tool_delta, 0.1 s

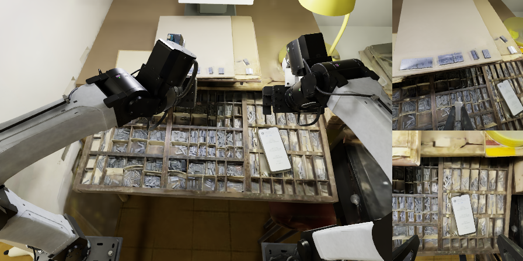R 236 500 436, 5 86 51, 100 -4 -3, 94. L -27 443 447, 25 59 77, 97 -10 -24, 8. Camera 736, 1 82 58, 100 -1 0

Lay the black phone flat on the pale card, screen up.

R498500505507511498501 L519521503501505499497
